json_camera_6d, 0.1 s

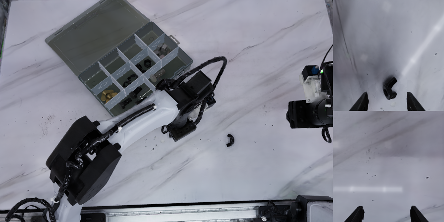R 352 13 814, -1 9 100, 100 -6 1, 59. L 29 43 897, 4 29 96, 51 82 -26, 51. Camera 901, 0 -33 -94
{"right": {"position": [0.352, 0.013, 0.814], "rotation": [-0.058, -0.995, 0.085, 0.998, -0.057, 0.014], "gripper": 0.059}, "left": {"position": [0.029, 0.043, 0.897], "rotation": [0.858, -0.499, 0.117, 0.512, 0.818, -0.263], "gripper": 0.051}}

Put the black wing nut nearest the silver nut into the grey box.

{"right": {"position": [0.352, 0.013, 0.814], "rotation": [-0.058, -0.995, 0.085, 0.998, -0.057, 0.015], "gripper": 0.060}, "left": {"position": [0.023, 0.059, 0.917], "rotation": [0.850, -0.496, 0.175, 0.526, 0.802, -0.283], "gripper": 0.051}}
